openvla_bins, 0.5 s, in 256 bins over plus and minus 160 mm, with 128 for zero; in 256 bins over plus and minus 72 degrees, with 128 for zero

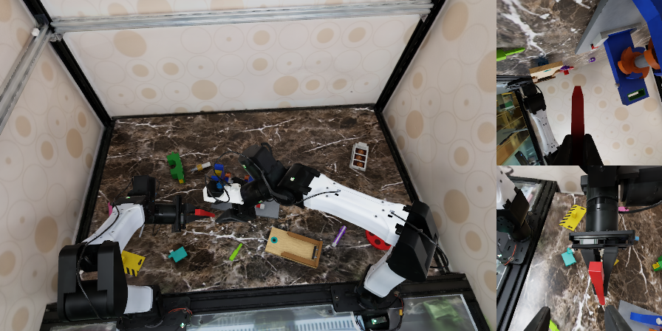R -76 116 753, -79 43 44, -18 -84 51, 45. L -129 144 857, 91 8 41, -3 -96 26, 11. Camera 927, 0 -54 -84

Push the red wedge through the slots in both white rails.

121 133 135 127 130 129 122 134 134 118 110 136 121 0
